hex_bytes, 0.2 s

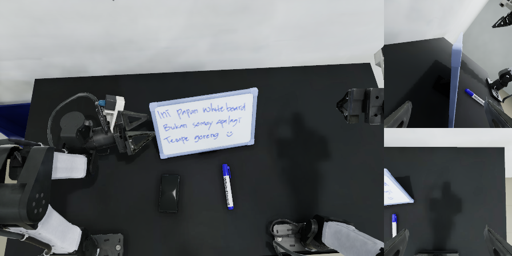R 360 497 232, -1 89 45, 100 0 4, 92. L -128 691 257, 95 8 31, 30 -57 -77, 92. Camera 807, 0 94 34, 100 0 0

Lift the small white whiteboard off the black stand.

8008008008008008000007F97F0843785801846000
